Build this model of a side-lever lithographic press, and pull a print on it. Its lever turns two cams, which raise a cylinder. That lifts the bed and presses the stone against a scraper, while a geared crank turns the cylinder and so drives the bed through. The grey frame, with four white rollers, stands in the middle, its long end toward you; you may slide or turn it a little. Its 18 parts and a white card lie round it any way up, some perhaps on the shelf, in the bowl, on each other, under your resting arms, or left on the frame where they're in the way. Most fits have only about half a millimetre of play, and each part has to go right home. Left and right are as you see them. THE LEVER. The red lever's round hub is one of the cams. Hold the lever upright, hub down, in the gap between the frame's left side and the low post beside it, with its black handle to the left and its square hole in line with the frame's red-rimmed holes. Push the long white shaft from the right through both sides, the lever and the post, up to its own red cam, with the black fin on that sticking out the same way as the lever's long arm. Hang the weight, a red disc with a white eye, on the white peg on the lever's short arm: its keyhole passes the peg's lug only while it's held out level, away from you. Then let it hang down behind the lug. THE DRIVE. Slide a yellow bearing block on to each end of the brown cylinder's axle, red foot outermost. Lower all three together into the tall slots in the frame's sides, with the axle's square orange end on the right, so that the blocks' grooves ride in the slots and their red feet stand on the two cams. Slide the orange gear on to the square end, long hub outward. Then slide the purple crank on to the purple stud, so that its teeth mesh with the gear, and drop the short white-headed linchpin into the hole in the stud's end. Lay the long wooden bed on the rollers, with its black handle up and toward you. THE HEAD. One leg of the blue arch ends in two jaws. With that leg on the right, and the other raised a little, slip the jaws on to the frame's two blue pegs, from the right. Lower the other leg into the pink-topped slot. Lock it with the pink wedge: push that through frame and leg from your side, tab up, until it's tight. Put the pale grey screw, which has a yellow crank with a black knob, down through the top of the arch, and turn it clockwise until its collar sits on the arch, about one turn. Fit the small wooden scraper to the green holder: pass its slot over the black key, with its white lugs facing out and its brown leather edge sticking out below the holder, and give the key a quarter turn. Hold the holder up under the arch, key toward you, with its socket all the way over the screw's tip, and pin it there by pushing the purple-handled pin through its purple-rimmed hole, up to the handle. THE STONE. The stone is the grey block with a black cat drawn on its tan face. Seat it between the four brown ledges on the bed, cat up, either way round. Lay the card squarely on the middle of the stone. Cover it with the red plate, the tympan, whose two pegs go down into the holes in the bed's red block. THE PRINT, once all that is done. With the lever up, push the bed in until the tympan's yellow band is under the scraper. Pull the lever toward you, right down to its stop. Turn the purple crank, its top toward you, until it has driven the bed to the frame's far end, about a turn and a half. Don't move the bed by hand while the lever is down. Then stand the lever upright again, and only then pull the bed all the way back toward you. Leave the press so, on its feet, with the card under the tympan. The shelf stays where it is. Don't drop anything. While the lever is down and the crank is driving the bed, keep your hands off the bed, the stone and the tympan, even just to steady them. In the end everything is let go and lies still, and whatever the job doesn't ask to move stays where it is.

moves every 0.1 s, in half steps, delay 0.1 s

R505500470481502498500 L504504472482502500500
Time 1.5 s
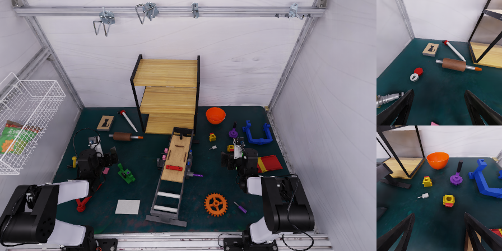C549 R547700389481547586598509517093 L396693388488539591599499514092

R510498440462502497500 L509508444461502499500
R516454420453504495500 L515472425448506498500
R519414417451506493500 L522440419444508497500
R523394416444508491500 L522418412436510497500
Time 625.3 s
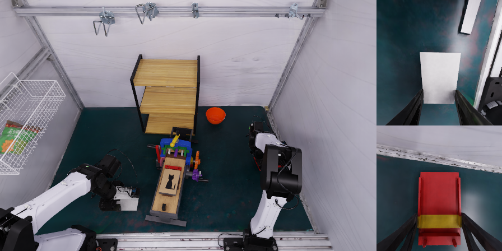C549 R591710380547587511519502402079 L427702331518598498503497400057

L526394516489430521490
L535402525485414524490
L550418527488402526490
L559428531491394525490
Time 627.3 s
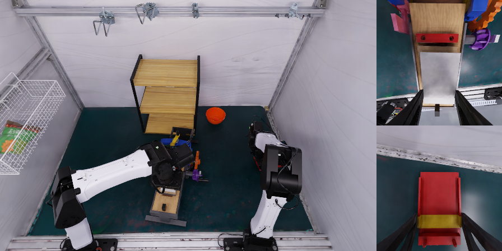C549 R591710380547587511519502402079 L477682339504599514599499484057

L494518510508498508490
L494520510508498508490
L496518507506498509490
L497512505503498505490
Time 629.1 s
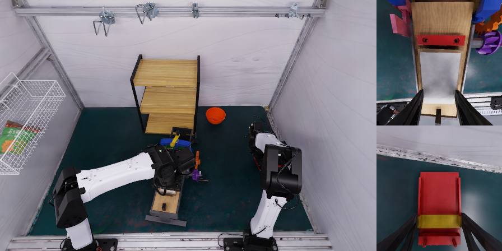C549 R591710380547587511519502402079 L476686340499598519599503485057

L499500496
L499500496
L499498496
L499498496
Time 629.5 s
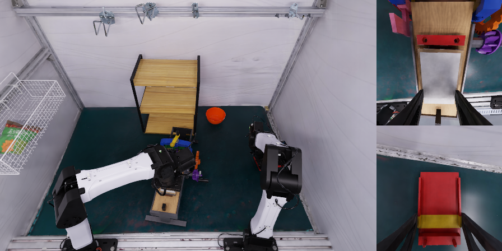C549 R591710380547587511519502402079 L476686340499598518599503485057

hold
hold
L500500498500500500514
L500500500500500500514
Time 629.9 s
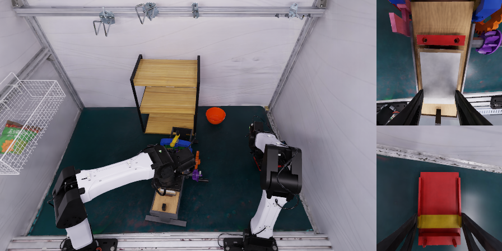C549 R591710380547587511519502402079 L476686340500598518599503485057

L500500500500500500512
hold
L501498504
L501498504
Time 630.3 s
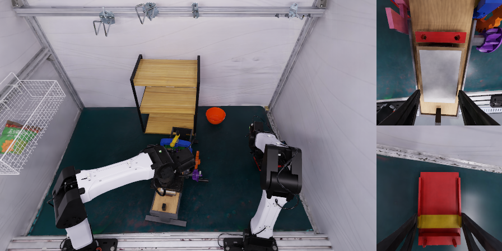C549 R591710380547587511519502402079 L476686339500599517599503485069

L501498504
L501498504
L501498504
L501498504
L501498504
L501498504
L501498504
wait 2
L494484493499500502500
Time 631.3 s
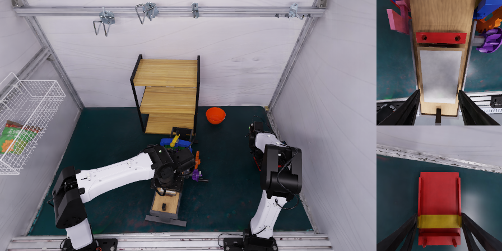C549 R591710380547587511519502402079 L476686339499598517599503485069

L488470484497498505500
L493460479499498502500
L496458476500500498500
L497472478
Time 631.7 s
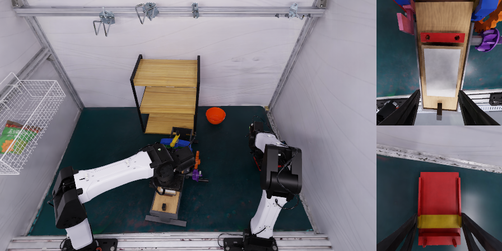C549 R591710380547587511519502402079 L475682338499599517599504485069

L496480484
L498486492
L499488494
L501488496
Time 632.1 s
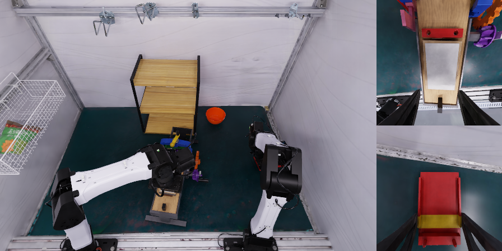C549 R591710380547587511519502402079 L475681337498599517599504485069

L501488496
L501490496
L501494496
L501496498
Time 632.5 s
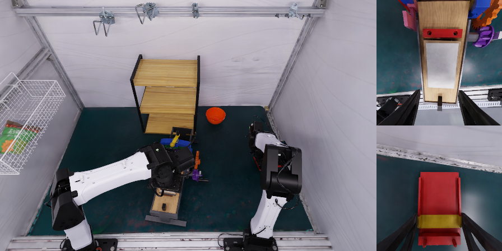C549 R591710380547587511519502402079 L475680336499598517599504485069

hold
hold
hold
hold
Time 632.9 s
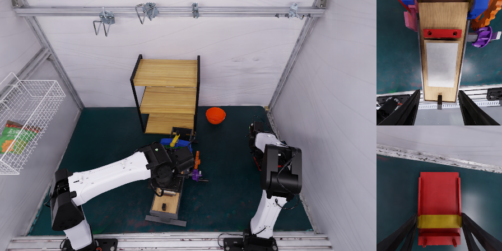C549 R591710380547587511519502402079 L475679336499598517599503485069

R498496499499500502490 L507480496498486482522
R496490499499498504490 L515458492494474465522
R480468484502484508490 L518420488492462440511
R462450468505472513490 L520394487491454426500
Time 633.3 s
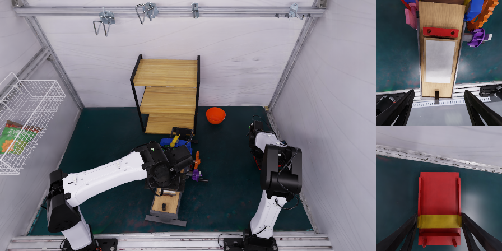C549 R590710381546588512520502402079 L476673335512598516599489494090

R440420436514454517490 L517380486486452417500
R425400417521442520490 L521376485484454413500
R412396408525432519490 L523372486479460410500
R405404412526424516490 L526366488478466407500
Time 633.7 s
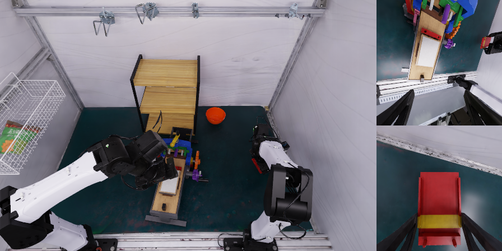C549 R581692368533588535545518412079 L475648331553582520580444520090

R397416411526418514490 L526358488478474407500
R390422411528412512490 L523352486478482407500
R386420418535408508490 L522362489482490416500
R383418421540404505490 L519378491486494425500
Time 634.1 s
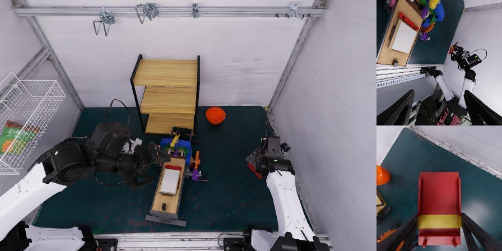C549 R569678357514580558570533437079 L474628328579557523549420534090

R382420429545404500490 L518408496490498443500
R384422437550406496490 L517428502496500456500
R387424447553408491490 L525462509498502474500
R390422450559410488490 L534490513501504487500
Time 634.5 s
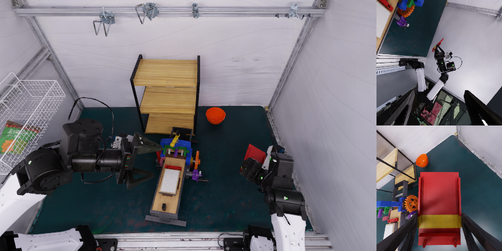C549 R552660346483558580590542488079 L474617326589539523528412538090

R391422456564414483490 L532502513503504493500
R393418457570416481490 L526504516
R396414461575422478490 L522502513
R401406466583426476490 L519500512503502495500
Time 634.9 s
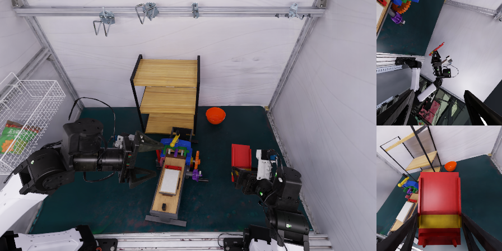C549 R540651340461539583591533527079 L475617327590538522528412539090

R403402465589430475490 L519500512
R408398466595434475490 L519500512
R408398466600438478490 L517500510
R412396465604440479490 L512498507
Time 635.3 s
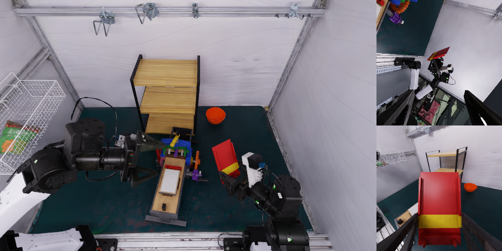C549 R523639335432512573573501568079 L477618328590537522527412539090

R414398465609444482490 L507494503
R417396464614448485490 L502496500
R416408465617448489490
R420418468617452491490
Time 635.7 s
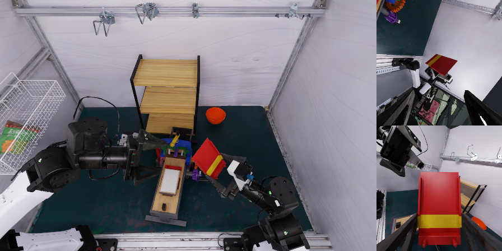C549 R509629332414490550550461578079 L477617328591536522526411538090

R426430472614456494490
R430434472615458497490
R438446474603464500490
R447460476593468503490
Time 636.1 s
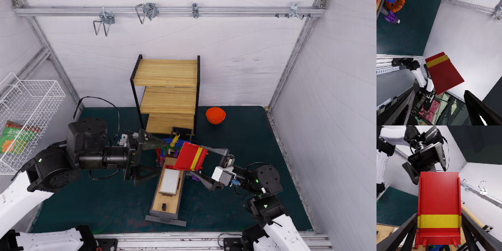C549 R498625334406480527534432565079 L477617328591536522526411538090

R459466475581472503490
R466468477573476505490
R474472484557480505490
R476472487547484505490
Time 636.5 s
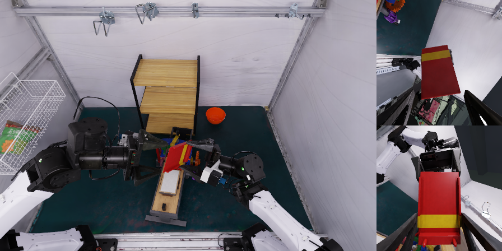C549 R490627338403477511525417550079 L477617328591536522526411538090

R489472480534488504490
R496474476526492504490
R502478473519494504490
R502480475515494505490
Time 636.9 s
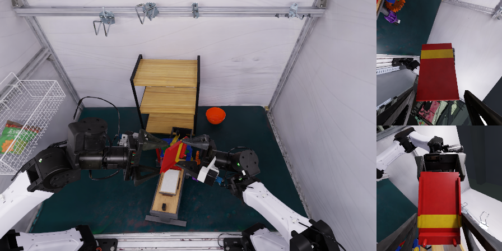C549 R488625338403476506524413542079 L477617328591536522526411538090

R501482479511494504490
R501484479509494504490
R503488485507496503490
R502492489
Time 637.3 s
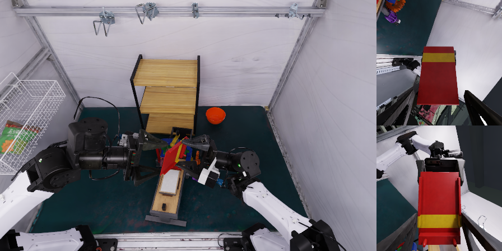C549 R488624336403474502525411538079 L477617328591536522526411538090

R503494493
R501496496
R501496498
hold
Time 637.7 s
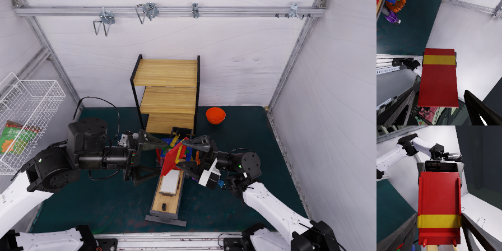C549 R488623335403474502525411537079 L477617328591536522526411538090

hold
hold
hold
L516500506503496497500
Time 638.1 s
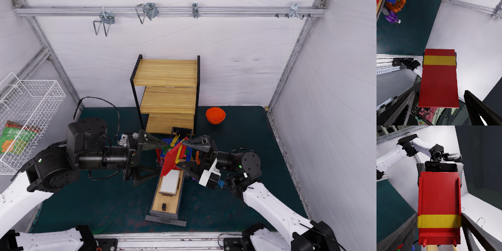C549 R488623335404474501525411538079 L477617328591536522526411538090

L533500511506494492500
L544508512505496495500
L545512518501496496500
L531504519499496496500
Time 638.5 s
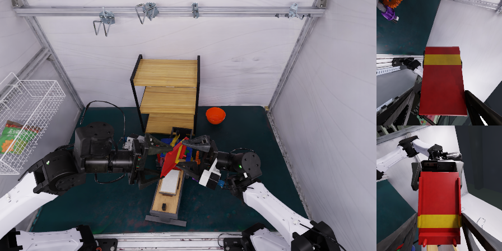C549 R488623335403474501525411538079 L483620327591536520527411536090

L521502518499494496500
L510496514499494496500
L507494511499496496500
L507494511
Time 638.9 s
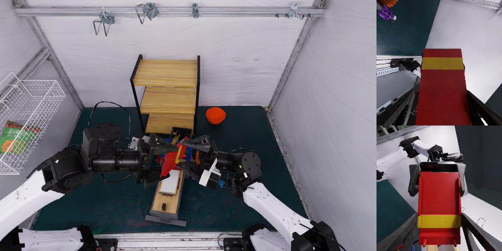C549 R488623335403474501525411538079 L484621328591536521527411536090

L507494511
L507496511
L504498507
L501496506
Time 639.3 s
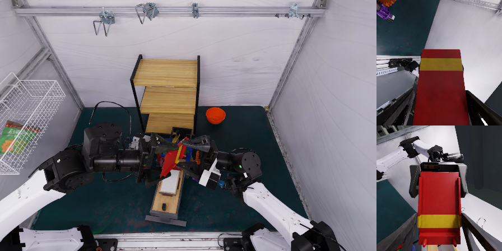C549 R488623335403474501525411538079 L485620328591535521526411537090

hold
hold
hold
L500498500500500500460
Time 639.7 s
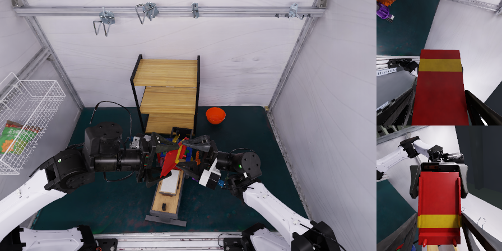C549 R488623335403474501525411538079 L485620329591535521526411537090

L500500500500500500460
L500500500500500500460
L500500500500500500460
L500500500500500500460
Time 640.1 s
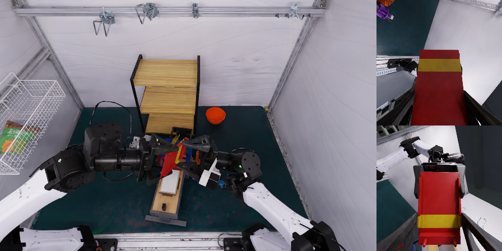C549 R488623335403474501524411538079 L485620329591535522525411537078

hold
R500500502500502500514
R500500502500500500514
R500500500500500500513
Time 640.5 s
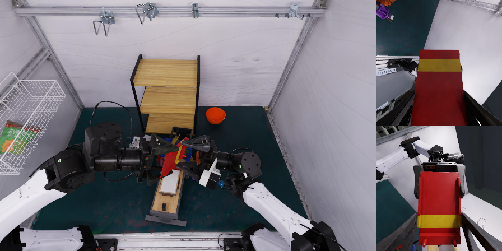C549 R488623335403474501525411538091 L485620329591535521525411537078

hold
R498504500
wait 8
R524506490502496500500
R549508480504494499500
R559520488498494499500
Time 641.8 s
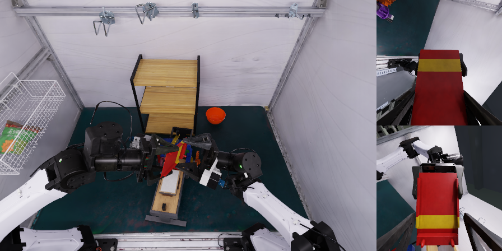C549 R491623336404473502525411537091 L485620329591535522525411537078

R553530489493494496500
R532540495470494493460
R514556505448496488460
R507566504429496486460
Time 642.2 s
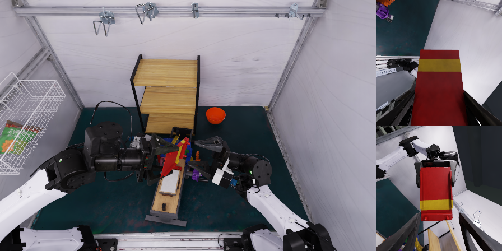C549 R498626337403475505525414545052 L485620329591535522525411537078

R508574506418498484477
R509588510406500483487
R508598515397500483500
R511608514387502484500
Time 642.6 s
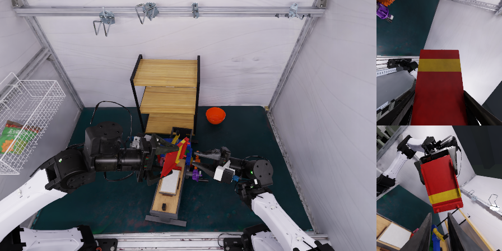C549 R499633337402484513521434572030 L485620329591535522525411537078

R513614511379506485500
R514616507375508486500 L497504503501498504490
R515616503375510486500 L495508505503496505490
R517614504375510486500 L490538517515490521490
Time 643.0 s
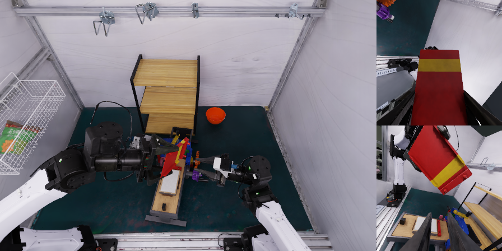C549 R502648339402502522522486597030 L485621329590536523526411537078

R518608500378512488500 L484566528526486539490
R518594496383514491500 L478600538537486559490
R517586492387514492500 L475630541543486576490
R516584490388514494500 L475644543547490585490
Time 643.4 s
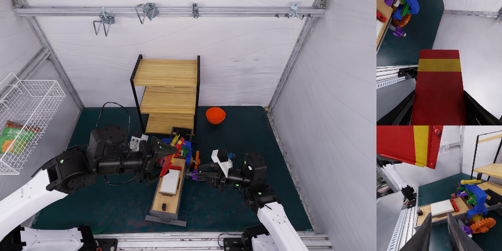C549 R504660340405518525529532590030 L482629333581548534541413527078

R516582490388516494500 L473648543548492591490
R518578488389516493500 L471638544550498591490
R518572488392518495500 L469628542550502591490
R516570488394518494500 L468622540550506591490
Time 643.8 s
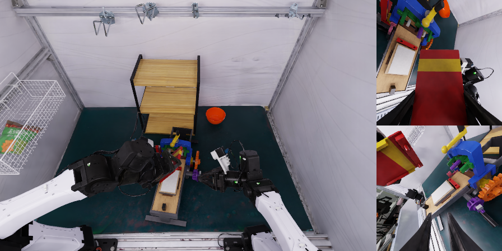C549 R507674342408535519540574555030 L481649337556568547574433510078

R515566486396518496500 L470616540550510589490
R512558489407516497500 L473610535545512584490
R512548489419514497500 L477600532541512579490
R506532492440510500500 L482590529537512567490
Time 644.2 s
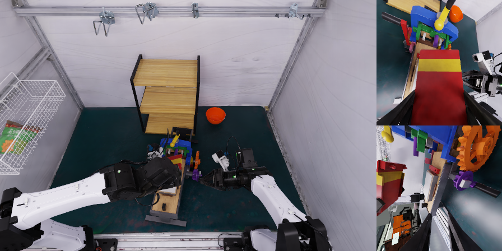C549 R509686342412546507547588509030 L479667340530575559594467494078

R505520495457508500500 L485584524534512558490
R503506493474504502500 L484576520528510547490
R501498494486502503500 L485566516521508538490
R498492492493500506500 L488554511515504527490
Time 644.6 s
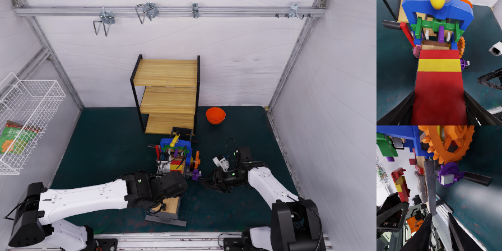C549 R510689342413549503549587493030 L478679342517574566598491485078

R498492492495500505500 L487546505509502519490
R498492492495498505500 L488532503506502515490
R498492492497498507500 L488522503505500511490
R497492495497498507500 L490516502505500511490
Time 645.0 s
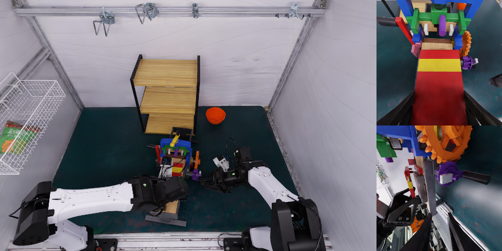C549 R511690342413549502549587490030 L478682343515573567598494484078

R497492497499498506500 L488516503505500511490
R495492497501498506500 L486518501505500513490
R496494499 L486518501503500514490
R498496499 L488516501503500512490
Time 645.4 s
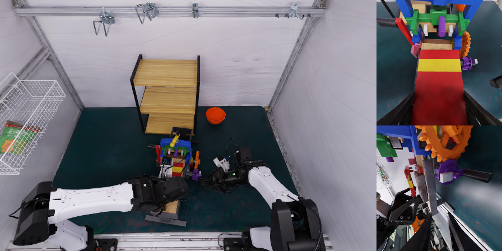C549 R510689341412548502547587490030 L477683343514572568599496484078

L492510502502500508490
L492504500
L496502499
hold
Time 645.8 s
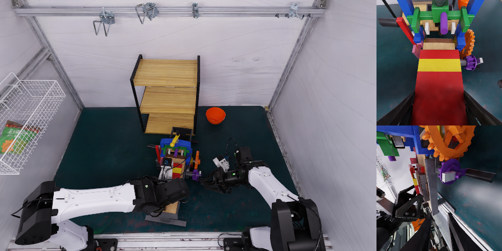C549 R510688341412547502546588490030 L476684343512572568599499484078

hold
hold
hold
hold
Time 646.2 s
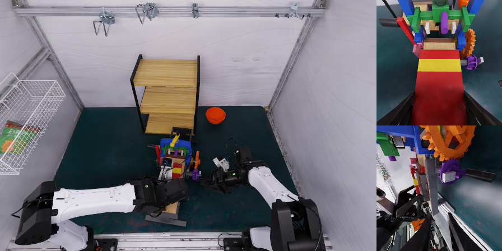C549 R510688341412547502546588491030 L476684343512572568599499484078

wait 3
L500504500
L500508500
L500506500
hold
